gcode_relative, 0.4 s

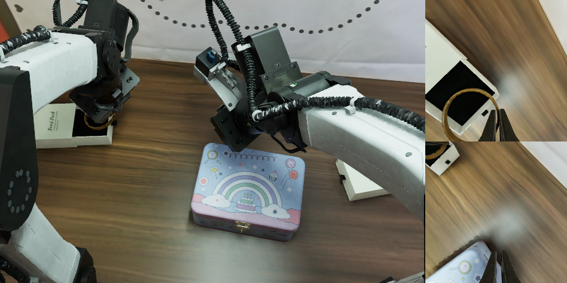R 298 17 108, 36 43 -83, 77 -64 0, 6. L 345 233 64, 32 18 -93, 80 -58 16, 5. Camera -76 -3 708, 49 5 -87, 11 -99 0

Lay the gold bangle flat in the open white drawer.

T1 G91 G1 X0.0 Y0.0 Z0.0 A0.0 B0.0 C0.0 S4.6
T2 G91 G1 X-2.1 Y7.3 Z-6.7 A0.0 B0.0 C0.0 S0.0
